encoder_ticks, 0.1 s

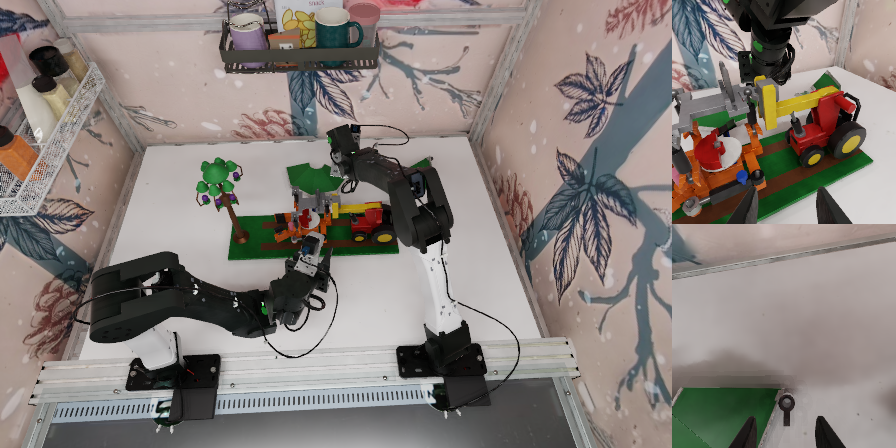R joints 24 130 101 -21 21 26, 556 -129 79, 68 -9 -73, -17 -98 -4, 37. L joints -74 96 32 51 -47 -10, 231 -38 154, 89 -42 -16, -43 -90 -1, 37. Camera -193 -48 893, 55 -3 -83, -4 -100 0
2316,3532,3193,1809,2291,2348,37,1209,3140,2414,2623,1509,1937,37

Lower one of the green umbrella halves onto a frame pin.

2316,3537,3195,1804,2290,2347,36,1209,3140,2414,2623,1509,1937,37
